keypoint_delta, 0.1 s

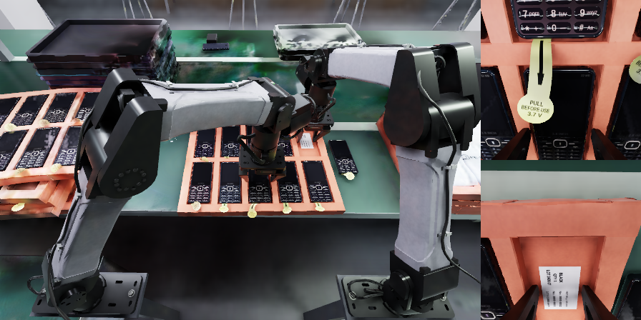R 201 508 477, 0 100 -1, 100 0 1, 46. L 49 494 325, -1 100 0, 100 1 0, 62. Camera 537, 0 79 61, 100 0 0

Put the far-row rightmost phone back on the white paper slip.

R502474495501500514492502514 L486461496513493511522505511
